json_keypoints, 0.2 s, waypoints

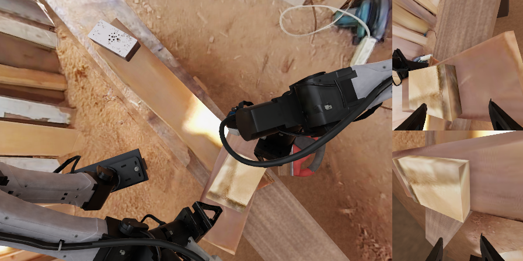R -70 -110 125, -45 23 -86, 57 -67 -48, 43. L -171 68 112, -15 -68 -72, -51 67 -53, 75. Camera 3 13 717, 6 2 -100, -33 -94 -4
{"right": {"points": [-15.6, -138.0, 227.8, -88.1, -89.1, 139.8, -52.2, -131.4, 109.5]}, "left": {"points": [-153.2, 149.2, 198.6, -195.0, 99.5, 87.1, -146.8, 35.6, 137.8]}}

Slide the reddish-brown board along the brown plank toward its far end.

{"right": {"points": [-24.0, -142.7, 236.0, -82.3, -91.3, 139.4, -44.1, -133.8, 113.9]}, "left": {"points": [-166.5, 141.6, 215.9, -207.0, 106.6, 98.7, -176.4, 32.7, 147.8]}}
